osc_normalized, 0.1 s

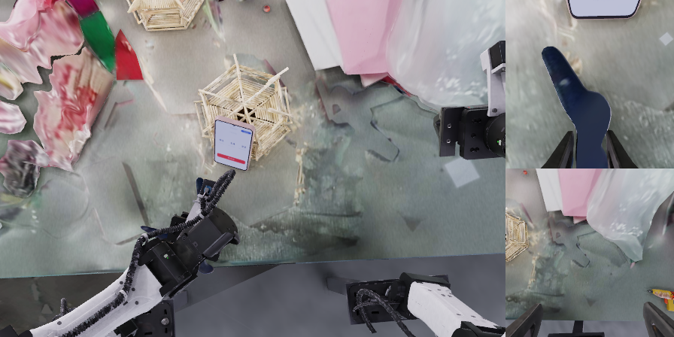R 274 -329 327, 49 -3 -87, -1 -100 3, 94. L 187 100 46, 44 -13 -89, -36 -93 -4, 31. Camera 97 9 948, 21 -2 -98, -9 -100 0

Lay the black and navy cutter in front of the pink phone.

[0.000, 0.000, 0.000, 0.000, 0.000, 0.000, -0.99, 0.016, -0.008, -0.012, -0.001, -0.004, 0.002, 1.00]
